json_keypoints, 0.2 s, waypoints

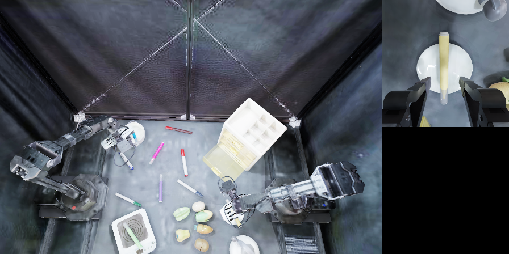R -53 -212 55, 0 1 -100, -44 90 0, 41. L 230 304 73, -19 -17 -97, 65 -76 1, 43. Camera -171 4 1134, 44 -2 -90, 2 -100 3
{"right": {"points": [-52.8, -213.1, 175.3, -39.2, -239.8, 55.2, -65.8, -184.9, 55.5]}, "left": {"points": [252.2, 325.1, 189.4, 249.9, 280.6, 73.6, 209.1, 328.1, 73.1]}}

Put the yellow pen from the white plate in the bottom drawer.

{"right": {"points": [-57.4, -213.2, 153.5, -43.5, -240.2, 33.4, -70.1, -184.4, 33.7]}, "left": {"points": [252.2, 325.1, 189.4, 249.6, 281.0, 73.6, 209.4, 327.8, 73.1]}}
